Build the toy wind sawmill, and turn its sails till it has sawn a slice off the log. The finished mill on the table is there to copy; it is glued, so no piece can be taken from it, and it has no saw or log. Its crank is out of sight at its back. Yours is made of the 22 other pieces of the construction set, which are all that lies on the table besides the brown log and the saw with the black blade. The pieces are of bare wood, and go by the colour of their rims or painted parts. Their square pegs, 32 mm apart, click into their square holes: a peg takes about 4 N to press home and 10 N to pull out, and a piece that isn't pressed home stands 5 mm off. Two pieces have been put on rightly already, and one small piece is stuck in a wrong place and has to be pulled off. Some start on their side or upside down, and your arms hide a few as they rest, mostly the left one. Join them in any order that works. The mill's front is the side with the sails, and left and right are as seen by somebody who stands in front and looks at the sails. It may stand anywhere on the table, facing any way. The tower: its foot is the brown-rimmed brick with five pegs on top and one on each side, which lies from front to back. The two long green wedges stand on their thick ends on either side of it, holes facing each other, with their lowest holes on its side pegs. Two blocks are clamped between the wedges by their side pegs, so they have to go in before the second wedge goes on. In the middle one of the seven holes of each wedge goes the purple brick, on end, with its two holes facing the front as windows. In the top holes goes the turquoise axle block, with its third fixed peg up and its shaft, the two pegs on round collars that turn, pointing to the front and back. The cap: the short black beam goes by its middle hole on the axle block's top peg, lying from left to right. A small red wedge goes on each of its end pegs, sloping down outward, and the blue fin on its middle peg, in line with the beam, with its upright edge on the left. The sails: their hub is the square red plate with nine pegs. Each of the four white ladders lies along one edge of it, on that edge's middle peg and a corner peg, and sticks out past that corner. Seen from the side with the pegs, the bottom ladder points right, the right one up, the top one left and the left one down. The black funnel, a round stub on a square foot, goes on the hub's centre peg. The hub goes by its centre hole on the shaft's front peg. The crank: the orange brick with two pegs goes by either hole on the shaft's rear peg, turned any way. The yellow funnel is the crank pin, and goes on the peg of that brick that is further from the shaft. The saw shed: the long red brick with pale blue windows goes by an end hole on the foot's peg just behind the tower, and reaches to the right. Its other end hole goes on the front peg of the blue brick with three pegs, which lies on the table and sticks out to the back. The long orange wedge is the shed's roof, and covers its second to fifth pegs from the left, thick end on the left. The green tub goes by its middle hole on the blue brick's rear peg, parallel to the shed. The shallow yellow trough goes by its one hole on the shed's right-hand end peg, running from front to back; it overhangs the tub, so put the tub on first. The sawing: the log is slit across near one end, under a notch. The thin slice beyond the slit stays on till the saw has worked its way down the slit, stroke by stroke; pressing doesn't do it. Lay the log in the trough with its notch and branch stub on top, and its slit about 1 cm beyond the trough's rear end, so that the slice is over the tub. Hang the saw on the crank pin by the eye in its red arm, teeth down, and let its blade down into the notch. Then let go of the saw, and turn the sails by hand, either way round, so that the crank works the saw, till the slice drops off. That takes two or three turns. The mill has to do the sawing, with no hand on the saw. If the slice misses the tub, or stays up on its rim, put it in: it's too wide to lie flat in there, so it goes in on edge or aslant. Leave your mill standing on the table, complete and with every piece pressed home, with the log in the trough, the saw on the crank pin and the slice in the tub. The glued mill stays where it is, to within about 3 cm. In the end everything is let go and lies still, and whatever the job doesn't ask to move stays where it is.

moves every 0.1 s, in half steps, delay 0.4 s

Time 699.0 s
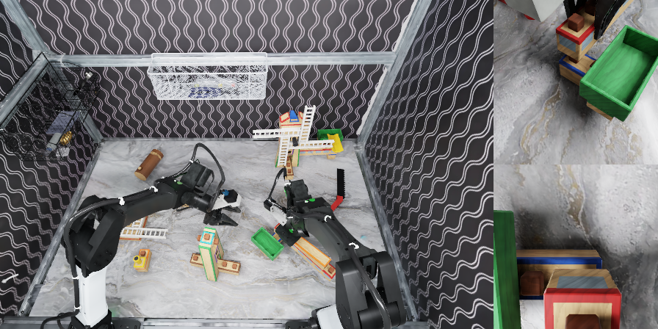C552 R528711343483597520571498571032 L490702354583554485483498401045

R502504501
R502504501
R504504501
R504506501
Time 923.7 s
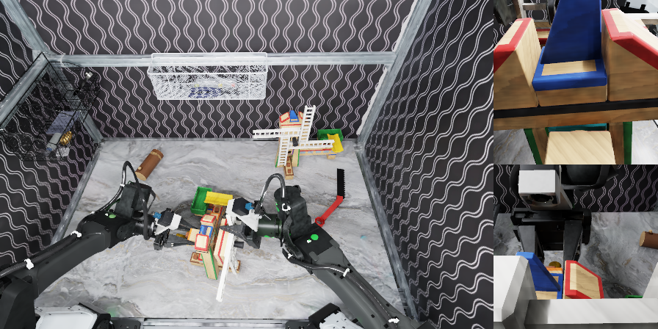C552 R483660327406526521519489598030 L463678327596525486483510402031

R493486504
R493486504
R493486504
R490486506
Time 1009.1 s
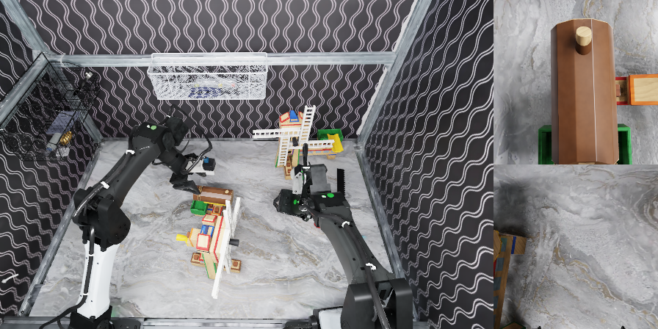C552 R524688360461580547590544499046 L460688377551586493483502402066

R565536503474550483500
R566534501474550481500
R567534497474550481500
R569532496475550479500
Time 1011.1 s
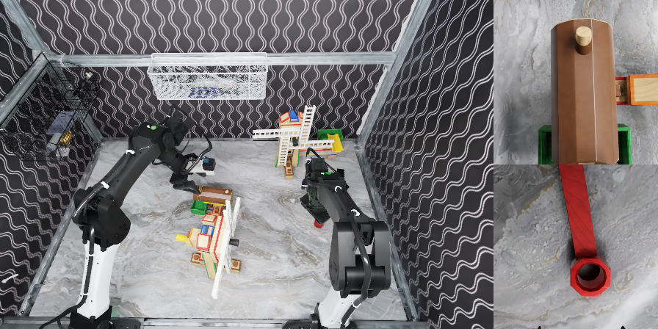C552 R557709363520597516557502418046 L460688377551586493483502402066

R514518487491502494500
R514516487491502494500
R512516487491502494500
R512516487491502494500
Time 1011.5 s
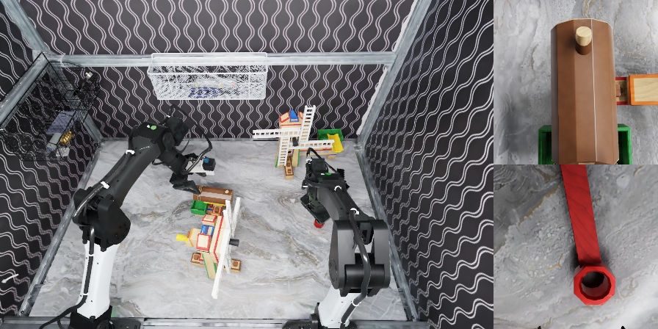C552 R557710364520596517557503418046 L460688377551586493483502402066

R512514487491502494500
R509510490493502494500
R506504493
R503502495
R501500496
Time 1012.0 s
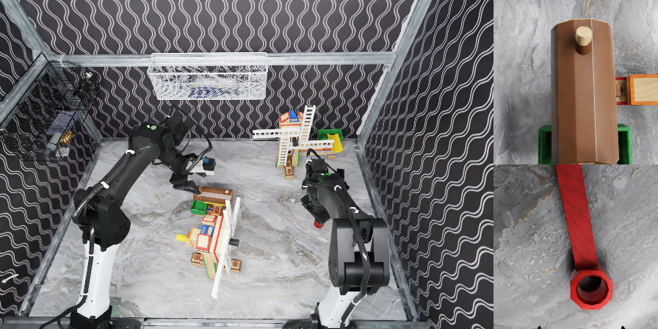C552 R558711364521596516557501418046 L460688377551586493483502402066

R499500496
hold
hold
R500506500
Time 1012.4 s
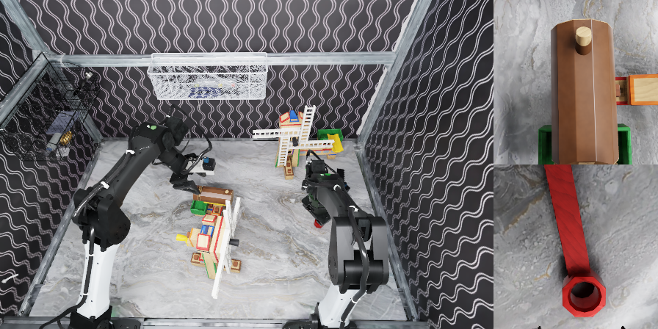C552 R559713363524596514556499417046 L460687377551586493483502402066

R500512500501498502500
R501518502
R502520507
R503518513
R500520515506498502500
R501522513506496502500
R501524511
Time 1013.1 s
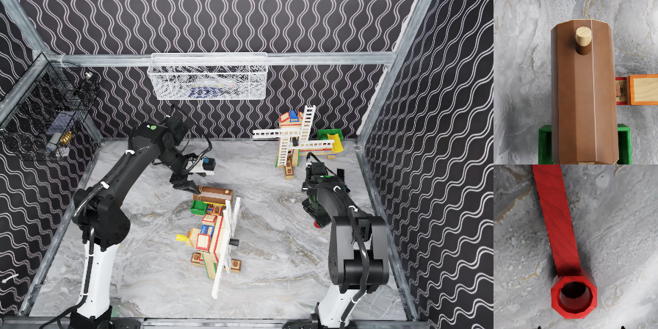C552 R560715361524596512555497417046 L460687377551586493483502402066

R503524513
R502524515
R502522517
R502516517
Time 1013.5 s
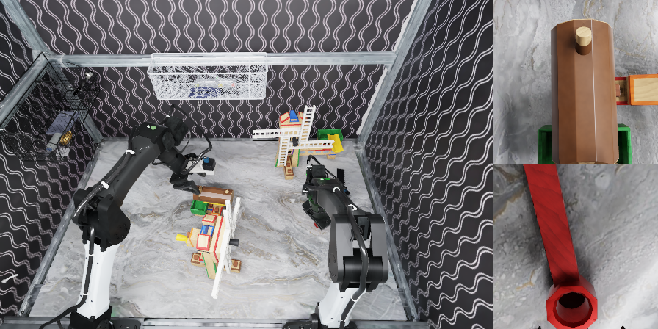C552 R561718362524596512555497417046 L460687377551586493483502402066

R502518515
R503522513501496502500
R503524513
R501526511
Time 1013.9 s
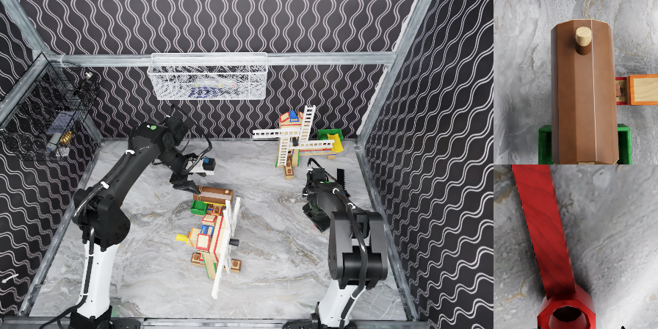C552 R561721361524596512555497416046 L460687377551586493483502402066

R502522509
R497508510
R497502512
R497502510
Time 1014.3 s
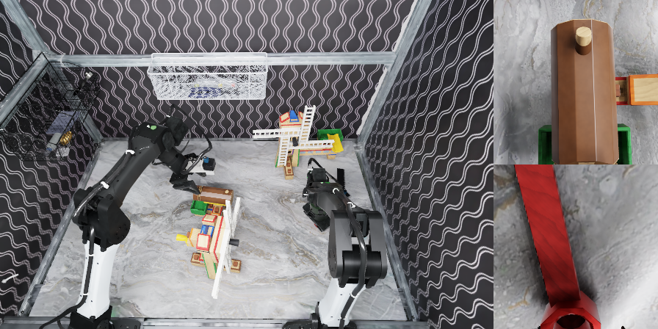C552 R562723362524596513555497417046 L460687377551586493483502402066

R497502510
R495502509
R496502507
R495502505
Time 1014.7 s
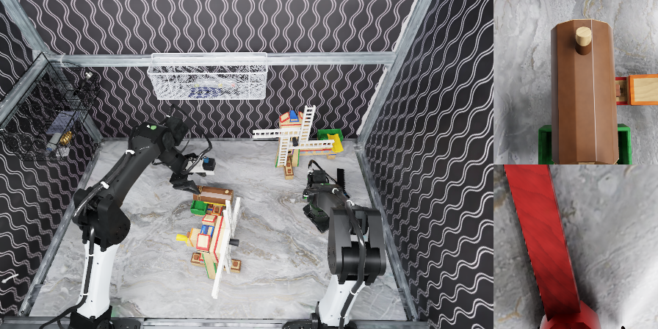C552 R562725362524596512555497416046 L460687377551586493483502402066

R495502503
hold
hold
hold
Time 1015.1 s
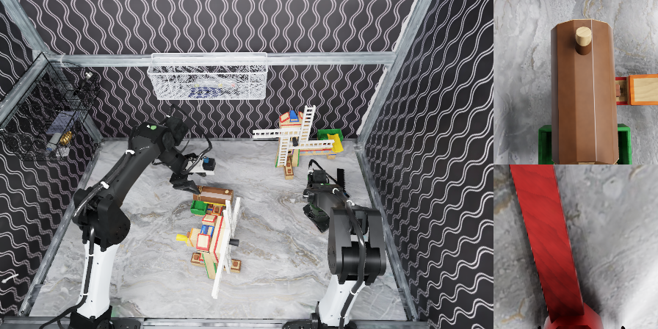C552 R562725363524596513556497417046 L460687377551586493483502402066

R500500500500502500460
R500500500500502500460
R500498500500502500467
R500498500500502500467
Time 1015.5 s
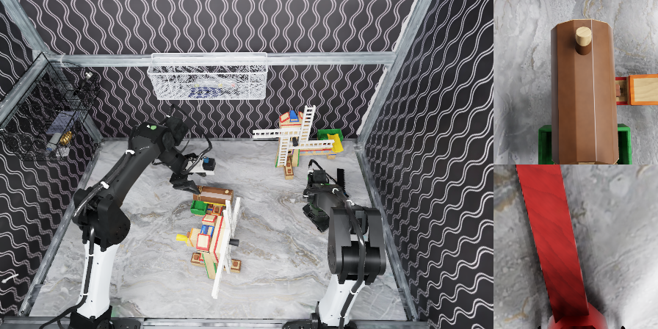C552 R562725363523596514557498418046 L460687377551586493483502402066

R500498500500500500467
hold
hold
hold
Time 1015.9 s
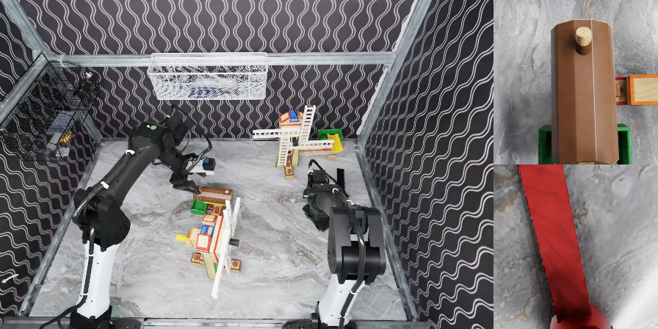C552 R562725363523596514557499418033 L460687377551586493483502402066

hold
L502482499507500498500
L505466497516500496500
L510438492527498491479
L516414494539498486478
L518400496546496483487
L523400498551496480500
L521436508537496487500
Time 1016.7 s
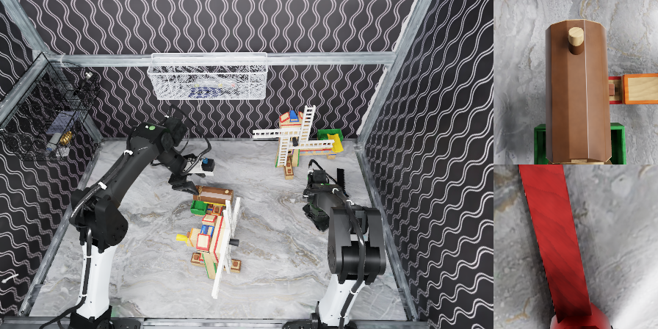C552 R562725363523596514557499418033 L459686375551586494483503402062

L519444507537494485500
L519444507540492484500
L516438494544492483500
L519412493552492477500
